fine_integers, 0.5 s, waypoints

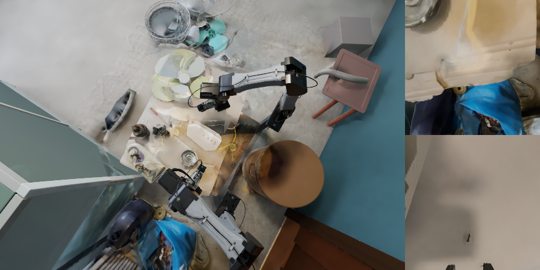R 312 -140 62, 6 0 -100, 81 -58 4, 22. L 214 279 153, -1 1 -100, -100 3 1, 16. Camera 212 169 974, 9 -14 -99, -85 -53 0
31171,-14018,6244,27717,14275,782,2226,21431,27867,15290,21897,-22500,-151,1562

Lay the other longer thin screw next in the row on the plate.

30436,-15400,675,28432,12765,-653,2250,21426,27866,15283,21893,-22494,-160,1604
